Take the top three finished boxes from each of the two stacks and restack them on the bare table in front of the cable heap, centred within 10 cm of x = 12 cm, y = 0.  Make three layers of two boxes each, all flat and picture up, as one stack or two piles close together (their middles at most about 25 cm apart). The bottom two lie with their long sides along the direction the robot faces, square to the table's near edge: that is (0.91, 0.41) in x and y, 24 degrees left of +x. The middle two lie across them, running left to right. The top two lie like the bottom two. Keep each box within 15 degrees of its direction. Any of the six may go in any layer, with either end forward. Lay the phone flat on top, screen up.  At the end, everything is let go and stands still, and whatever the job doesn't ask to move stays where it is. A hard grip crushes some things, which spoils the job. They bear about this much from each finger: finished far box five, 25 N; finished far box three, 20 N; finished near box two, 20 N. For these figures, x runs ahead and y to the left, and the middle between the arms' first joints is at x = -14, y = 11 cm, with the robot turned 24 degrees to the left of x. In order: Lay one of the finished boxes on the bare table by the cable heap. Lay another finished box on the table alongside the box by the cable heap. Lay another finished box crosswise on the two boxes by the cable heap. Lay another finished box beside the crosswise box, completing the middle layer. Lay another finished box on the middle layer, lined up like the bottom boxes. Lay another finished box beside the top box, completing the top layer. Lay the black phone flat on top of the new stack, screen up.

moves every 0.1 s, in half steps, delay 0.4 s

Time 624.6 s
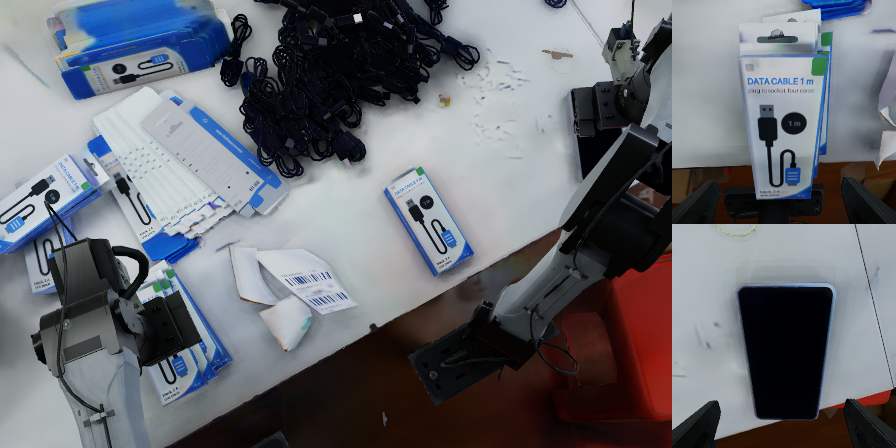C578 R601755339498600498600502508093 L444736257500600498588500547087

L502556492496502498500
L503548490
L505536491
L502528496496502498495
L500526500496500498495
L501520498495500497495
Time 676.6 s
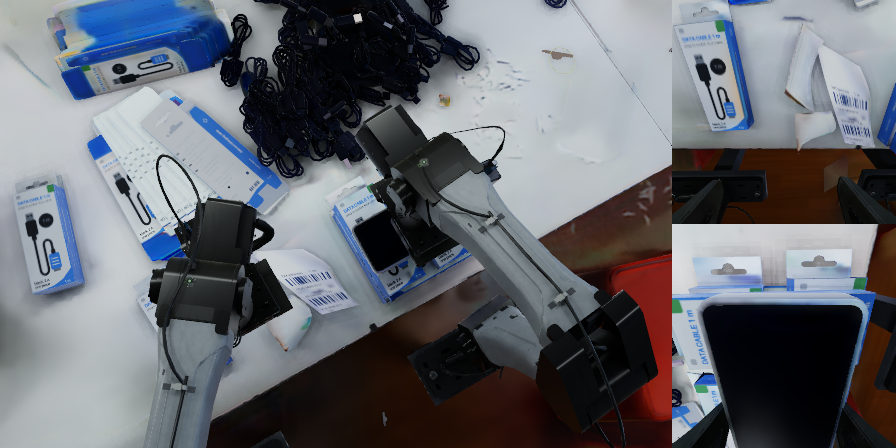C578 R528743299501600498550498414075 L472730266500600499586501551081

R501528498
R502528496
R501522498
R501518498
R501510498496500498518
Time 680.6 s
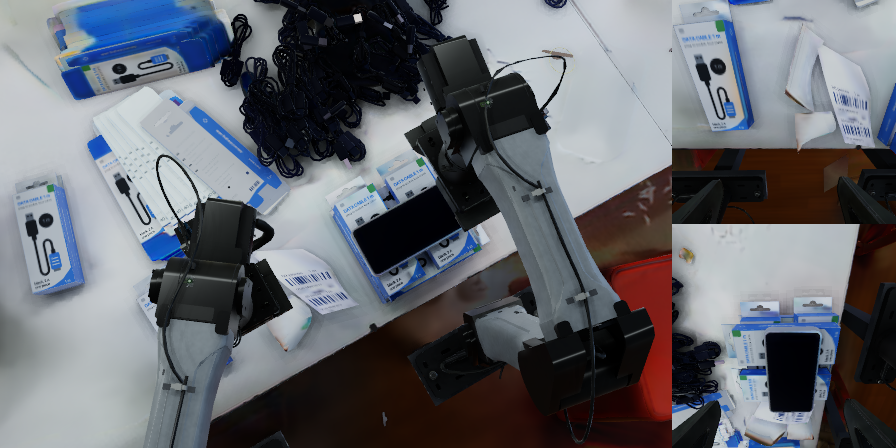C578 R538724309500600499551499414092 L472730266500600499586501551081

hold
hold
hold
hold
hold
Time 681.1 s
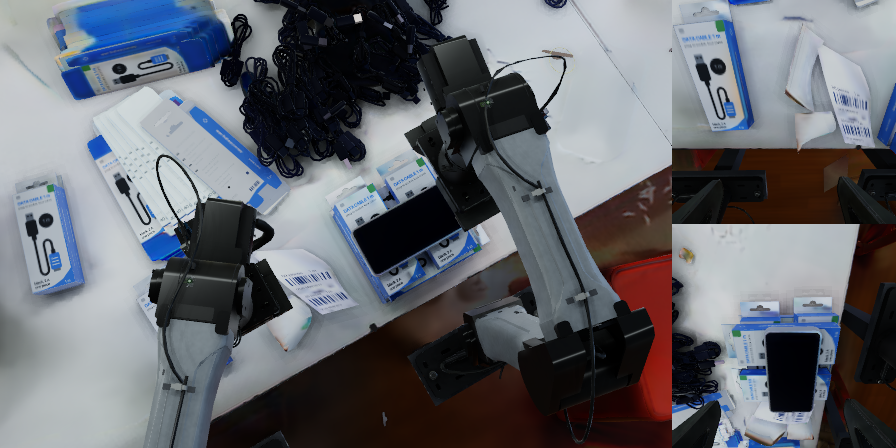C578 R538724309500600499551499414092 L472730266500600499586501551081

done
